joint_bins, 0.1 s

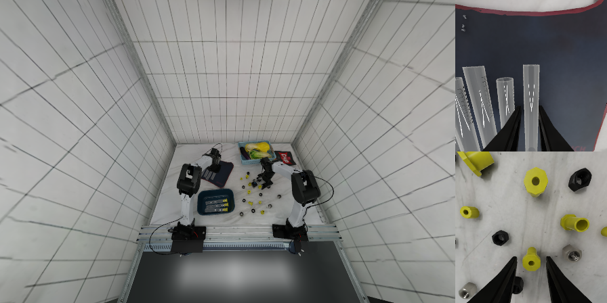R joints 22 108 71 -56 -14 -102, 293 -174 28, -13 22 -97, 89 47 -1, 44. L joints -17 122 87 -41 1 5, 433 168 20, 23 -9 -97, -37 -93 0, 24. Camera -126 69 923, 64 0 -76, -1 -100 0

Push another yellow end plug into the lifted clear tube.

128 128 128 128 128 128 119 128 128 128 128 128 128 65
